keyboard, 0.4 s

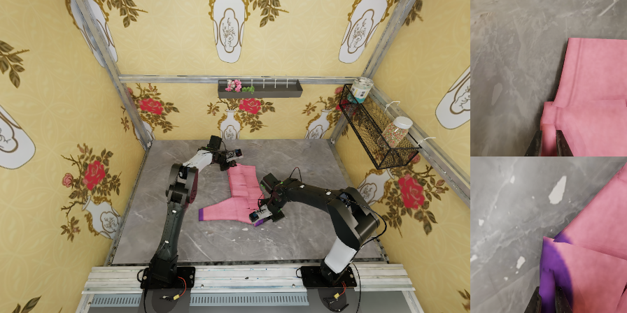R 130 848 343, -31 94 -15, -48 -2 88, 12. L -5 852 662, 66 70 26, 17 19 -97, 12. Camera 877, 0 77 64, 100 0 0

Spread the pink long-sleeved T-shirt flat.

R> x12 L> r1 w3 i1 x12
